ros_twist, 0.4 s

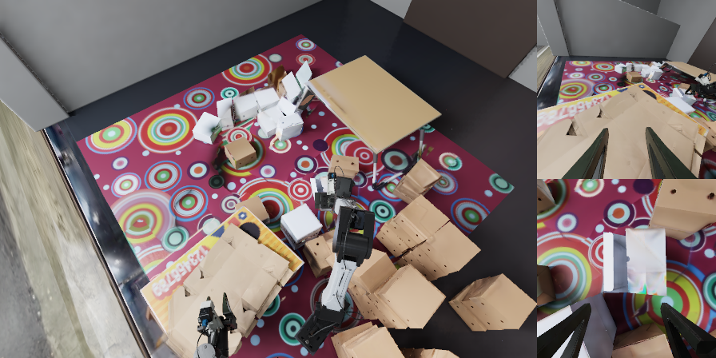R 278 -538 171, 42 -34 -84, -68 -73 -4, 92. L 283 57 333, 77 -61 -20, -59 -79 16, 49. Camera 85 36 1260, 35 -37 -86, -72 -69 0

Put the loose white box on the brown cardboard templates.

right_twist: {linear: {x: 0.001, y: -0.001, z: 0.001}, angular: {x: -0.01, y: -0.02, z: 0.01}}
right_gripper: {position: 0.092}
left_twist: {linear: {x: 0.000, y: 0.000, z: 0.000}, angular: {x: 0.00, y: 0.00, z: 0.00}}
left_gripper: {position: 0.048}
